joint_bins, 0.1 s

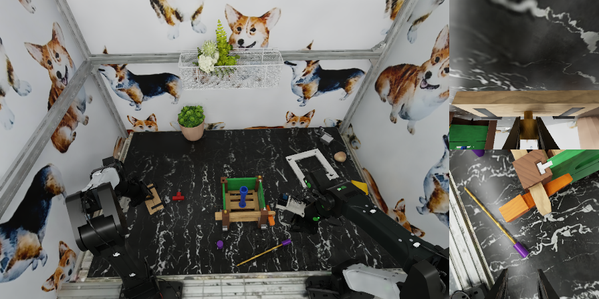R joints 19 67 47 -60 -24 -43, 174 -172 115, 1 43 -90, 90 -40 -18, 32. L joints 23 103 67 -49 29 -98, 337 355 65, 24 -42 -87, 87 49 0, 17. Camera -130 61 891, 64 -1 -76, -3 -100 -1

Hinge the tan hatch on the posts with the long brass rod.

119 133 125 127 121 102 93 128 128 128 128 128 128 0
